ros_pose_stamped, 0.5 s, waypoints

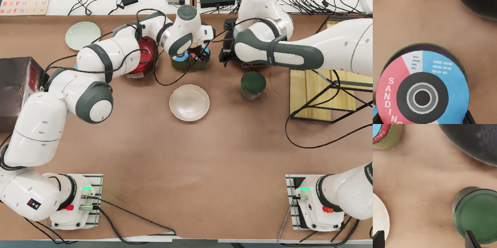R 509 -173 219, 1 0 -100, 11 -99 0, 89. L 639 -13 93, 18 -14 -97, -63 -78 -1, 86. Camera -37 23 1038, 32 1 -95, 0 -100 -2
right_pose: {position: {x: 0.5090, y: -0.1731, z: 0.2187}, orientation: {x: 0.998, y: 0.057, z: 0.004, w: 0.001}}
right_gripper: {position: 0.0886}
left_pose: {position: {x: 0.6386, y: -0.0129, z: 0.0931}, orientation: {x: 0.936, y: -0.333, z: 0.109, w: 0.034}}
left_gripper: {position: 0.0857}

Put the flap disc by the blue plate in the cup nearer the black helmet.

right_pose: {position: {x: 0.5091, y: -0.1731, z: 0.2187}, orientation: {x: 0.998, y: 0.057, z: 0.003, w: 0.001}}
left_pose: {position: {x: 0.6463, y: -0.0178, z: 0.0879}, orientation: {x: 0.933, y: -0.341, z: 0.110, w: 0.042}}
left_gripper: {position: 0.0886}
